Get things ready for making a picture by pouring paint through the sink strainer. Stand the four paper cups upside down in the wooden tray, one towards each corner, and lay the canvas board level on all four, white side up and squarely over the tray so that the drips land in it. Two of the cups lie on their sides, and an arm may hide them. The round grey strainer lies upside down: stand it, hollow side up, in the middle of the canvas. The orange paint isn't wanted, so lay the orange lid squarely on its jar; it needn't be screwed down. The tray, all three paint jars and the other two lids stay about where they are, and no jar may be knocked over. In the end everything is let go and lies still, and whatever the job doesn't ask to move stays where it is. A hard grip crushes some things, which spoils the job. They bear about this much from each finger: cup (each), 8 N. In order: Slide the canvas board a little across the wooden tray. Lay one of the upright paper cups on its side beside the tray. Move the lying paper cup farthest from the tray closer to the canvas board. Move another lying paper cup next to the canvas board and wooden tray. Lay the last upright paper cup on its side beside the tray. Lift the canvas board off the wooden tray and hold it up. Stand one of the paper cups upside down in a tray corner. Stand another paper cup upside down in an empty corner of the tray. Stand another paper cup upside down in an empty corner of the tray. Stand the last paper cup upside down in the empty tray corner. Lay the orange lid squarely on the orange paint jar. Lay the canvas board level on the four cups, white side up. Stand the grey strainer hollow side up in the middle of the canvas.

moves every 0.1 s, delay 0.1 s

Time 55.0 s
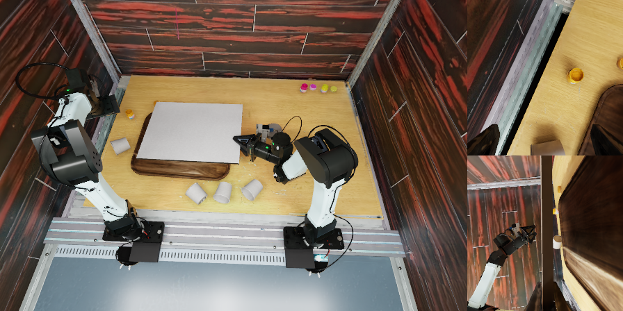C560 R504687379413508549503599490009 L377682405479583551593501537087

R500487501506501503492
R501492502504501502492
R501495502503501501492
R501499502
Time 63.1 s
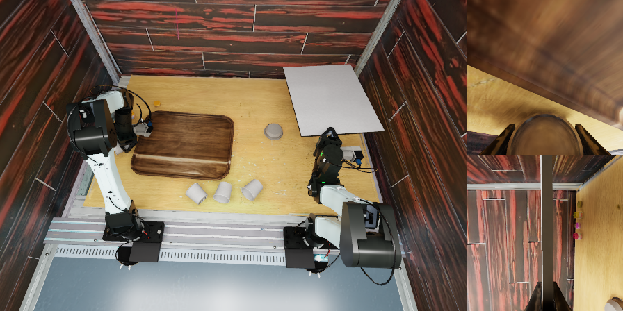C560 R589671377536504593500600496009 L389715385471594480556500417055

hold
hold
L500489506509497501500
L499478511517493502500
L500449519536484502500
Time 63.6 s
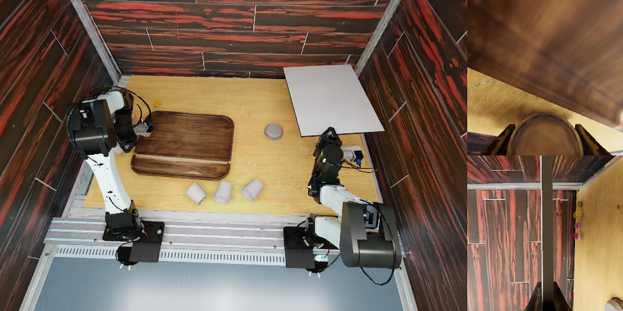C560 R589671377536504593500600496009 L389715384471594481557501418055

L500421528553477502500
L503402532564472498500
L504396534568470494500
L512408540567472488500
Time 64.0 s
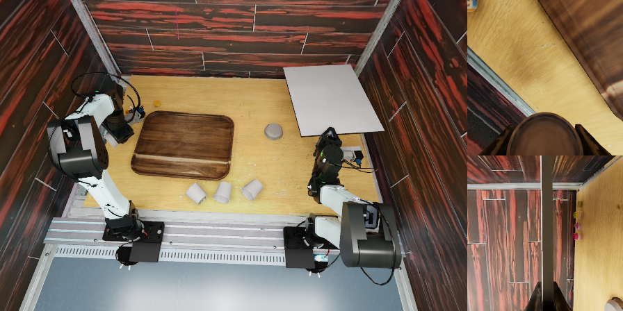C560 R589671377536504593500600496009 L390694387469593518571535440055

L519418545566476483500
L531429557568485477500
L542431568571494475500
L552435574573501471500
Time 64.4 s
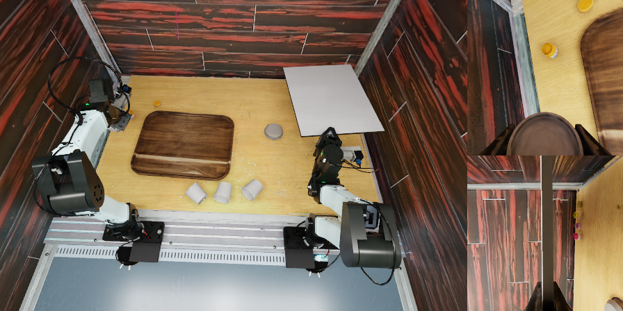C560 R589671377536504593500600496009 L396676395473574561588546484055

L557434577574506469500
L555446568568508469500
L553460560562510469500
L546485543548510473500
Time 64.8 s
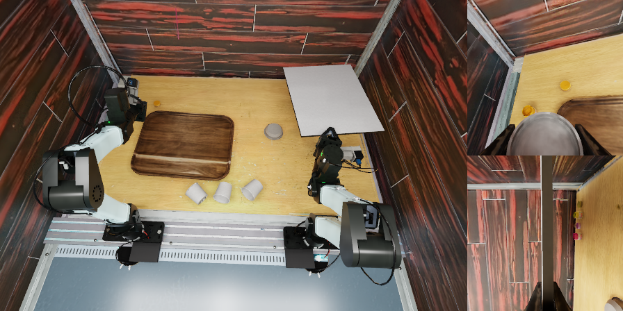C560 R589671377536504593500600496009 L411674412489542590597524501055

L539502530538509477500
L527502518529507483500
L516493510523505489500
L508487504513503494500
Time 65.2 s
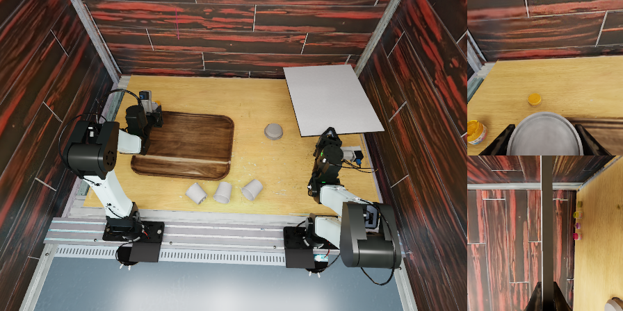C560 R589671377536504593500600496009 L421691419500528596600503499055

L507497499502502497500
L506498498
L506497498
L505490500503502499500
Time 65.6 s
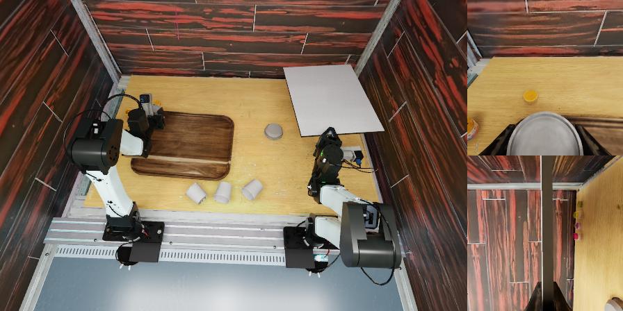C560 R589671377536504593500600496009 L421694419501529596600500499055

L505486501505502499500
L505485502506502500500
L505484502506502500500
L504484503506502500500
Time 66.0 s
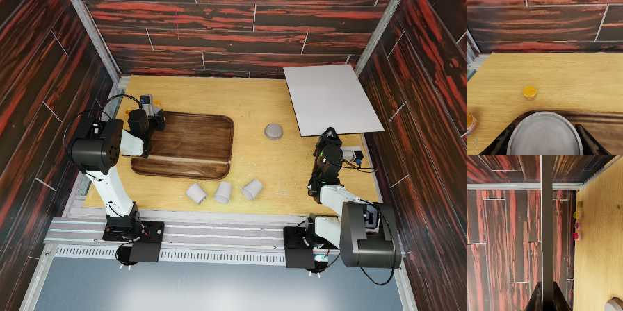C560 R589671377536504593500600496009 L422695419501530595600500499055

L503484503506502500500
L502485503506502500500
L501487502504501500500
L500492501
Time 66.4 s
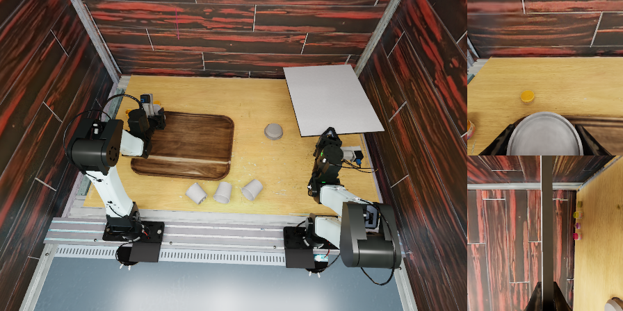C560 R589671377536504593500600496009 L423693419502528596600499498055

L500497500
hold
L499503500
L499503500
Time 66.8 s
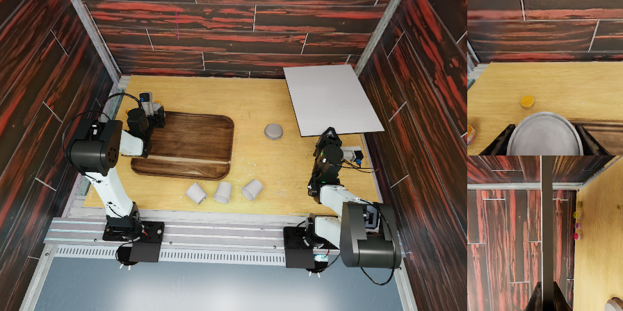C560 R589671377536504593500600496009 L423690419503525597600499497055

L499503500
L499503500
L499502500
L499502500
L500503500
L500502500
L500504501
L499505501500500500500
L499509502
L499514502501500500500
L500519503
L500519503
L500518502
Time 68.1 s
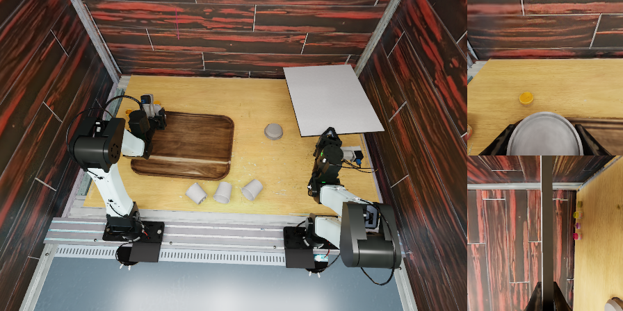C560 R589671377536504593500600496009 L423695420503526597600499497055

L500516502
L500517502
L499517502
L499517502
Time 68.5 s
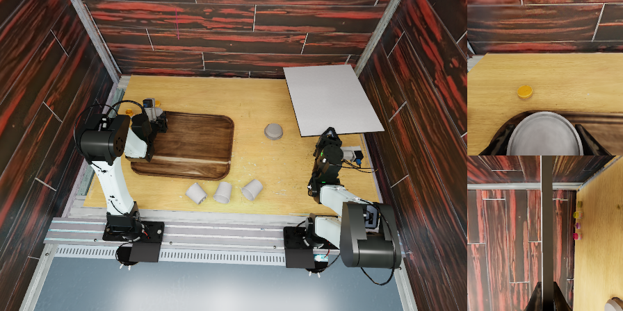C560 R589671377536504593500600496009 L423700420503526597600499497055

L499515502504500500500
L498512502502500500500
L498509502501500500500
L498504502
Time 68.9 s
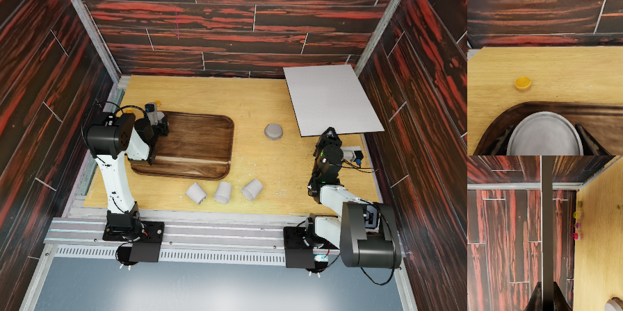C560 R589671377536504593500600496009 L423706420503526597600499497055

L498504502
L498504502500500500533
L498504502500500500533
L498503502500500500520
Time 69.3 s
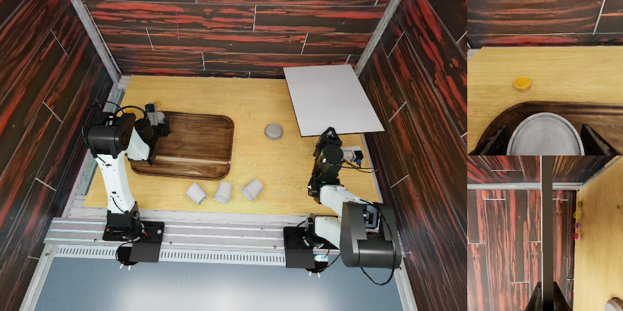C560 R589671377536504593500600496009 L423706420504526597600499497077

L498500502
L498498501
hold
L500493499
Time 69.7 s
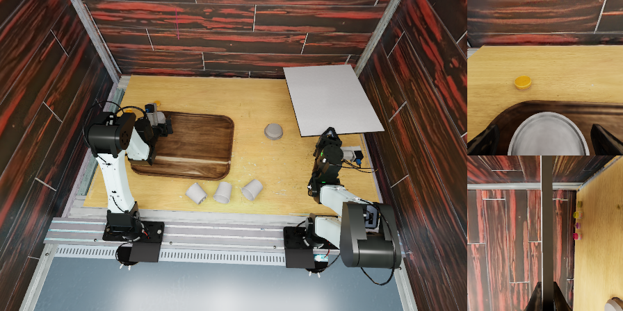C560 R589671377536504593500600496009 L423707421504526597600499497087

L500487497499500500500
L502472489494500501500
L503458482490500501500
L508456464479500502500
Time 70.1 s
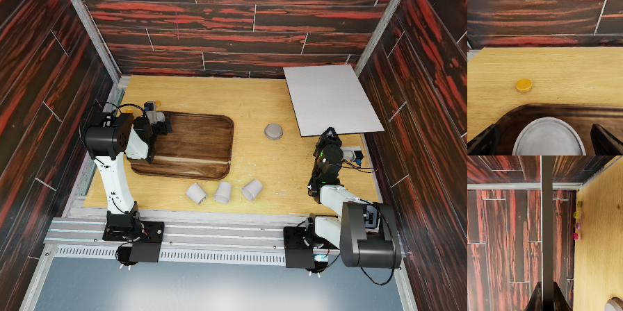C560 R589671377536504593500600496009 L423701420504526596600499497087

L513470449467500503500
L519495429452500506500
L524509417443500508500
L527515410440499511500
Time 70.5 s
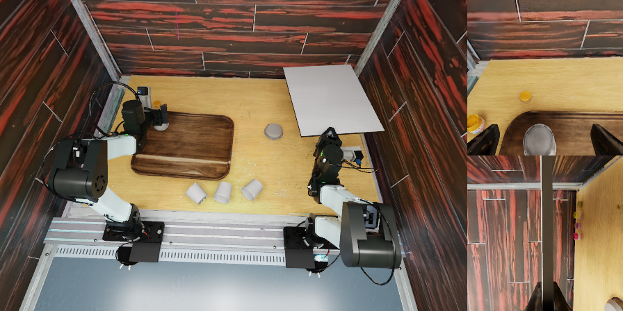C560 R589671377536504593500600496009 L426680411505539592600500495087

L530509402441499513500
L535503399446498514500
L537500398450498516500
L536503400454497516500
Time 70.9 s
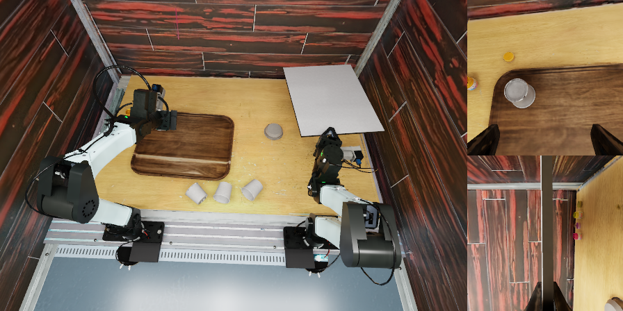C560 R589671377536504593500600496009 L440677395505571570599505488087

L530507406457495517500
L524512414460493517500
L525511419462492517500
L530505423465493515500
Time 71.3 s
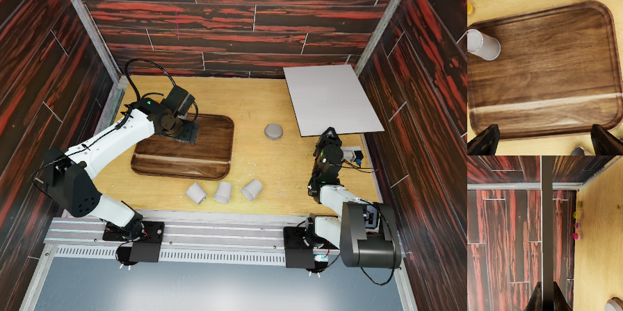C560 R589671377536504593500600496009 L459675372499591540597510480087

L533501427467493513500
L537509432468493509500
L539517435469494507500
L537530442470495504500
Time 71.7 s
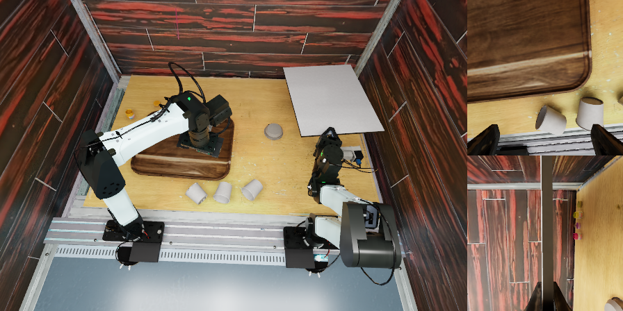C560 R589671377536504593500600496009 L477677356494599514597510476087

L537539449472496502500
L530542457474497502500
L528542464477497501500
L517524473485499501500
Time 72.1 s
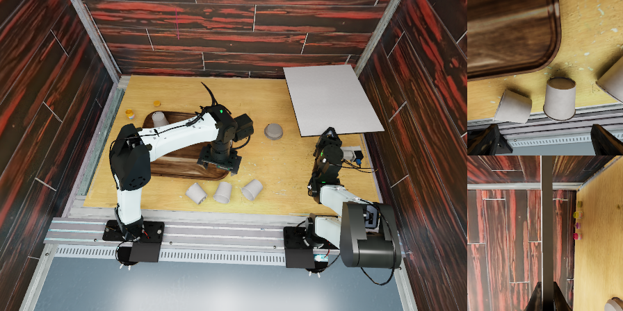C560 R589671377536504593500600496009 L491691343493599489597504476087

L508507480492500500500
L499495485496500501500
L494493487497500503500
L491493488497500505500
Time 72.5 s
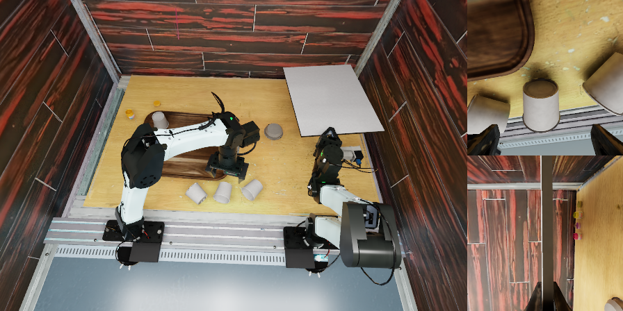C560 R589671377536504593500600496009 L497697340496598481597499475087

L489493488497500505500
L489493488497500505500
L489494487497500506500
L489494488497500506500
L489494490498499505500
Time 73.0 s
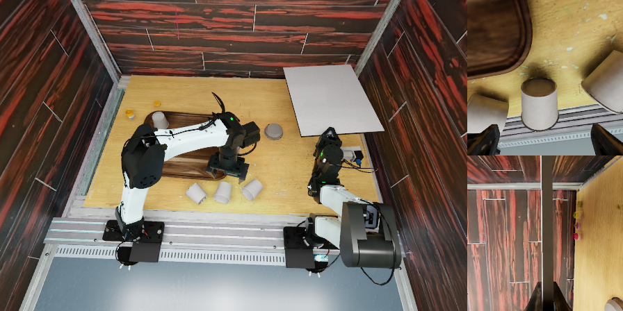C560 R589671377536504593500600496009 L497696339496598480597499475087

L491495494499499503500
L494495497
L496496499
L497498500
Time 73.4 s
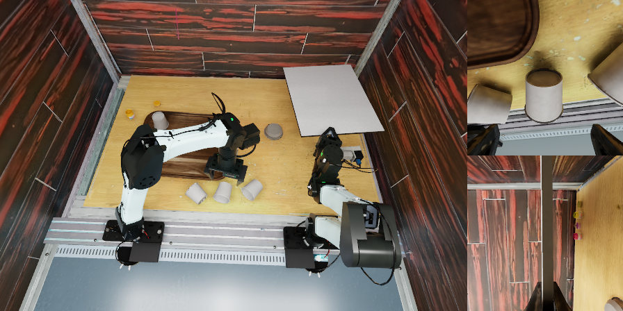C560 R589671377536504593500600496009 L495696337493597479597502476087

hold
hold
hold
hold
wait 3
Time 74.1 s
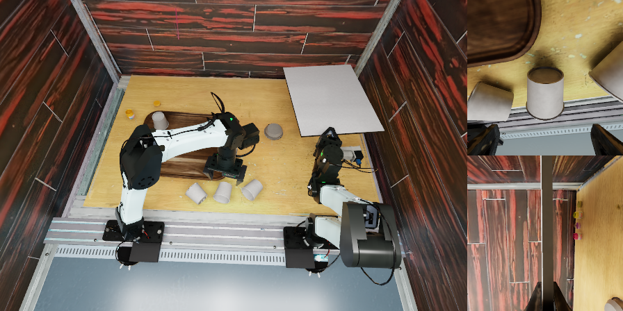C560 R589671377536504593500600496009 L494695337493597479597502476087

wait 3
L502503500
L502506500499500500500
L502513499497500500500
L503519499495500500500
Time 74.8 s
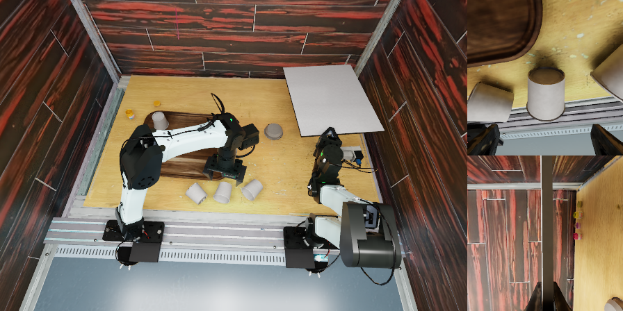C560 R589671377536504593500600496009 L494695337492597479597502476087

L502526498493501501500
L503531497491501502500
L501536498490501502500
L500536497490500502500
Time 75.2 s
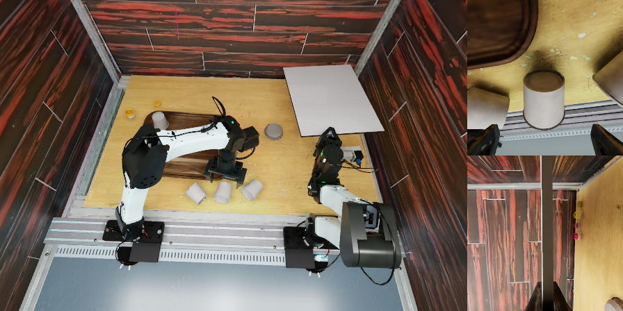C560 R589671377536504593500600496009 L494700336492596475597502476087

L500532498492500501500
L502528500494500500500
L502526500496501500500
L501525501497501500500
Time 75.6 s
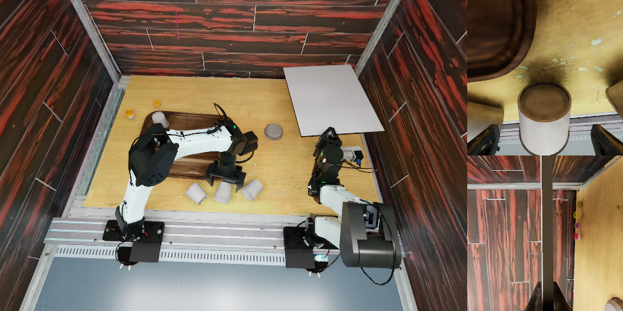C560 R589671377536504593500600496009 L494707335491595470597501476087

L502526502
L504527503498500500500
L499523500497500501500
L494518496496500503500
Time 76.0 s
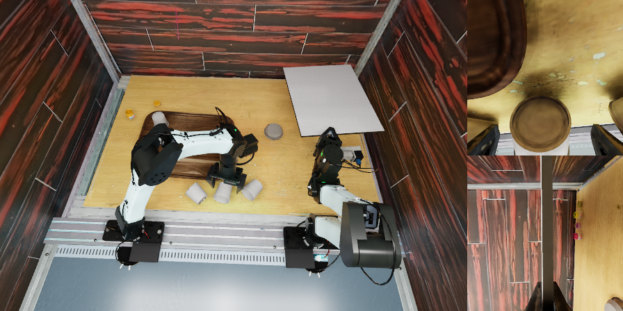C560 R589671377536504593500600496009 L495711336492595470597501475087

L494513496495500503500
L496511498496500503500
L497510498496500502500
L497510499496500502500
L497510498496500502500
L497510498496500502500
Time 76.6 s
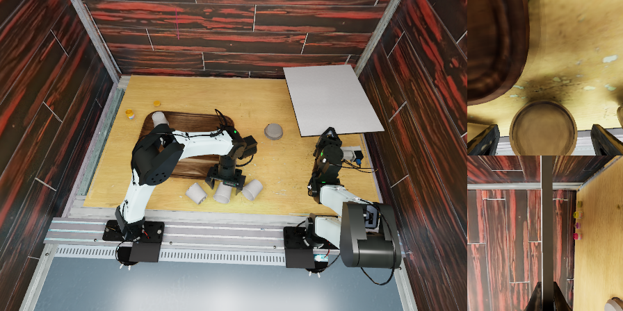C560 R589671377536504593500600496009 L494713335491595469597501476088

L497509499497500502500
L498505499
hold
hold
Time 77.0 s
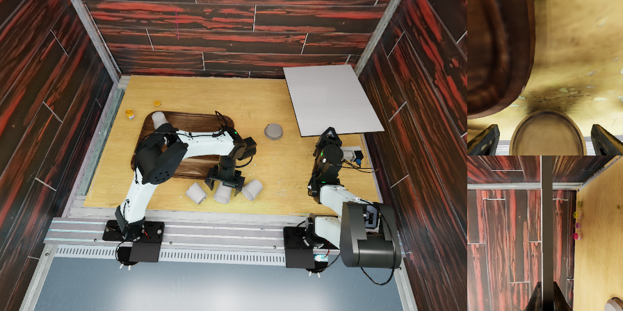C560 R589671377536504593500600496009 L493715335489594467597502476088

hold
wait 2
L500500500500500501465
L500500500500500501465
L500500500500500501480
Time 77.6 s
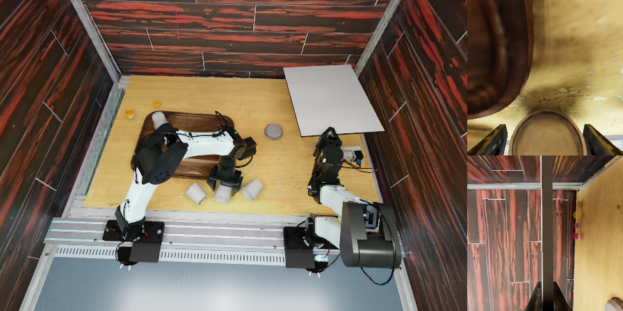C560 R589671377536504593500600496009 L493715335489594466597502475064

hold
hold
hold
L503489504507503496507
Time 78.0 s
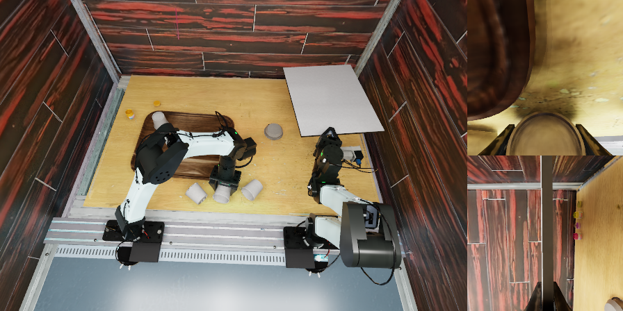C560 R589671377536504593500600496009 L493716335489593466597503475056

L506480508514507492500
L508453516530513485500
L511428522544519477500
L513411531554520473500
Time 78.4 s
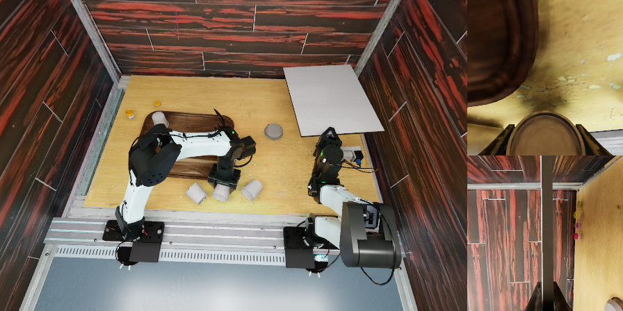C560 R589671377536504593500600496009 L493710336493597478595500470056

L512407541559517473500
L510420557560508475500
L508430568560500476500
L508441582560490476500
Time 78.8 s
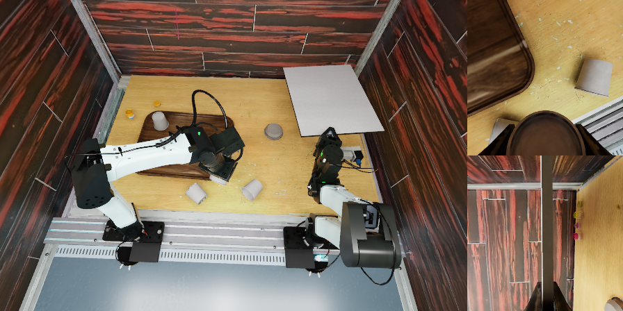C560 R589671377536504593500600496009 L494684344521594527588494453056

L508443591561482474500
L503447599560473473500
L497446602559468472500
L491454598554467474500
